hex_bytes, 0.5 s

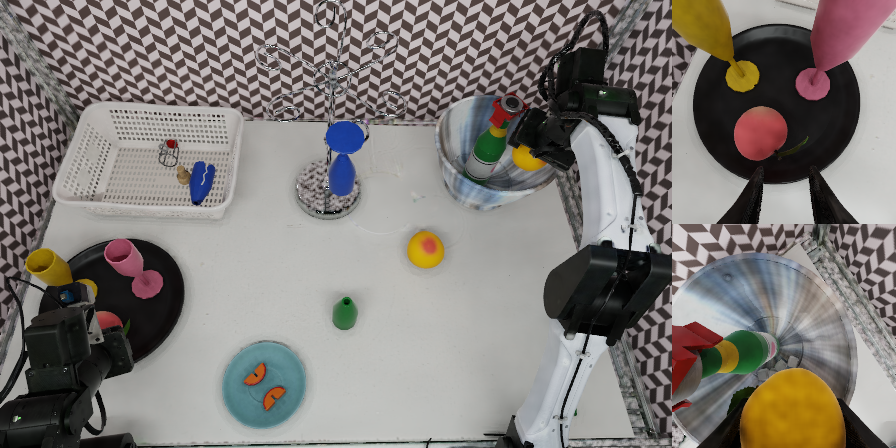R 389 660 538, 13 89 43, 87 11 -48, 65. L -345 749 204, -19 78 60, 96 1 29, 38. Camera 851, 3 87 49, 100 -3 0

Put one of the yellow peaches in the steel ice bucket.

8018048008037F37FFBCF679A536E36D06CEA91A62
